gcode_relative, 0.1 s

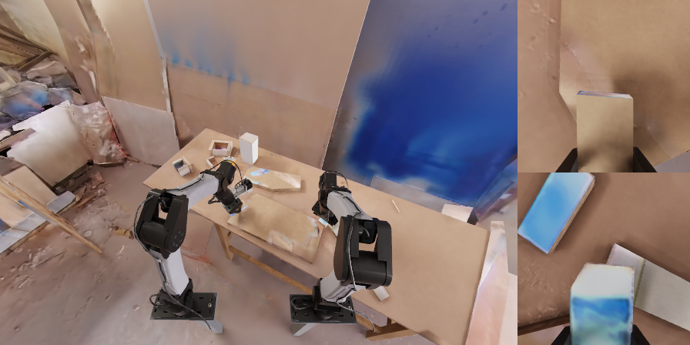R 312 -296 71, 24 -24 -94, -67 -74 2, 40. L 353 84 65, 14 -27 -95, -78 -62 6, 37. Camera -129 -34 835, 66 2 -75, 2 -100 -1

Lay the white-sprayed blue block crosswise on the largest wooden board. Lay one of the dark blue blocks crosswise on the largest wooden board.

T1 G91 G1 X-5.0 Y13.6 Z-1.0 A0.0 B0.1 C1.8 S35.3
T2 G91 G1 X-2.2 Y-9.7 Z-1.1 A0.2 B0.0 C2.4 S32.2
